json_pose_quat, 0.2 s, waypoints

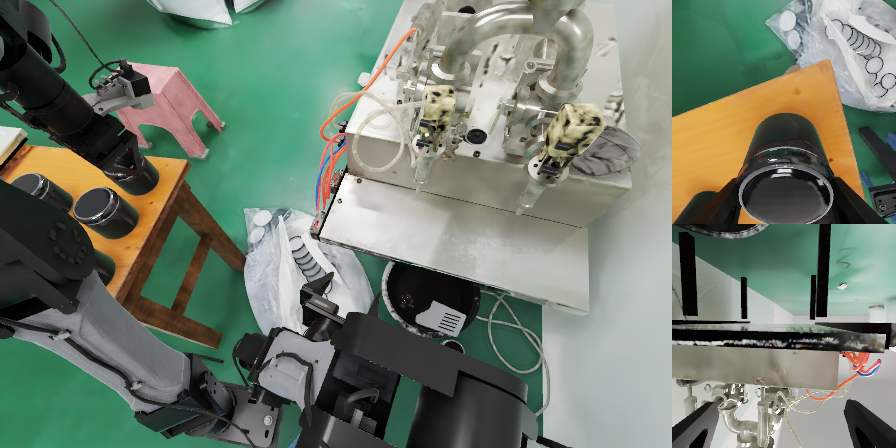R 221 41 27, 89 -30 -33, 31 95 -2, 91. L 324 428 217, 10 6 -99, -37 -93 -9, 62. Camera 51 -1 582, 47 15 -87, 16 -98 -8
{"right": {"position": [0.221, 0.041, 0.027], "rotation": [0.569, 0.123, 0.807, -0.097], "gripper": 0.091}, "left": {"position": [0.324, 0.428, 0.217], "rotation": [0.039, -0.980, 0.189, -0.042], "gripper": 0.062}}

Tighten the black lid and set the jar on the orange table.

{"right": {"gripper": 0.092}, "left": {"position": [0.324, 0.426, 0.216], "rotation": [0.034, -0.981, 0.189, -0.043], "gripper": 0.046}}
